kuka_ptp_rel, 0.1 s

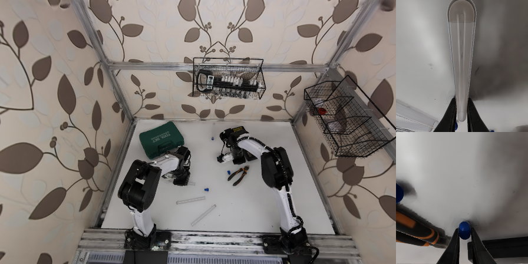R joints 26 137 109 -67 13 -69, 406 -146 16, 2 -24 -97, 100 10 0, 14. L joints -23 105 59 -42 13 -103, 277 155 15, -3 -21 -98, 99 -16 0, 14. Camera -98 69 918, 63 3 -78, 2 -100 -1

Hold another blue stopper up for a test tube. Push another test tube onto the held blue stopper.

R: PTP_REL {A1 0.03, A2 -0.45, A3 1.14, A4 -1.66, A5 0.07, A6 0.05}
R: GRIP(0.0)
L: PTP_REL {A1 0.01, A2 -1.00, A3 0.93, A4 -1.71, A5 0.03, A6 0.04}
L: GRIP(0.0)
